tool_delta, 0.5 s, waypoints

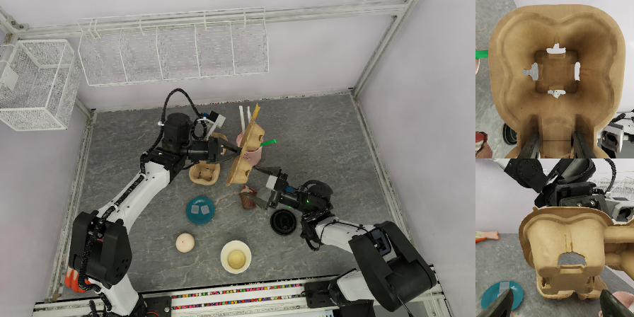R 29 694 262, -92 -8 37, 38 -20 90, 78. L -13 659 339, 98 21 5, 21 -93 -31, 30. Camera 895, -2 90 43, 100 2 0

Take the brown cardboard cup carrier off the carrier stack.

R511508520497502498499 L499499500500500500496
